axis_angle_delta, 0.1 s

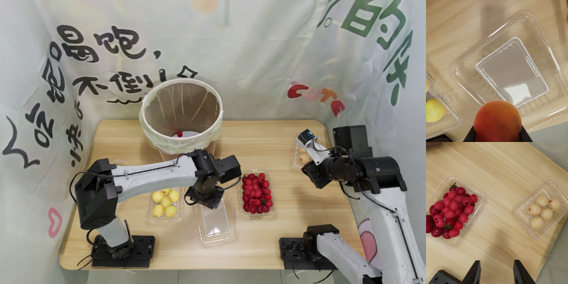R 189 -267 244, 47 18 -86, 56 -82 14, 34. L 126 38 108, -1 -1 -100, -40 -92 2, 34. Camera -152 21 898, 54 0 -84, 1 -100 1

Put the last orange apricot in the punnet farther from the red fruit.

right position: 0.0 0.0 0.0; gripper: 3.4
left position: -1.7 4.2 2.5; rotation: 0.09 0.02 1.00 12.8; gripper: 2.9
